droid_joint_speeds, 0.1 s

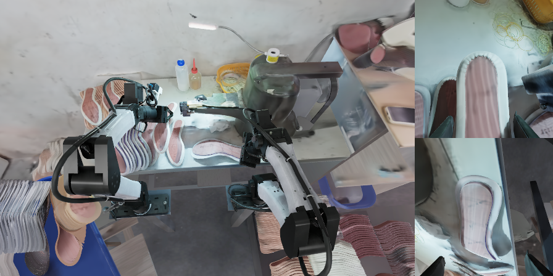R joints 4 45 33 -61 -10 109, 156 -178 100, 29 20 -94, -94 25 -23, 75. L joints -4 80 47 -22 26 3, 340 125 125, 50 -46 -73, -35 -88 32, 55. Camera -187 -16 838, 49 -3 -87, -7 -100 0

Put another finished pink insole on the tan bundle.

[0.00, 0.00, 0.00, 0.00, 0.00, 0.00, 0.17, 0.17, 0.26, 0.45, -0.20, -0.22, -0.03, 0.57]
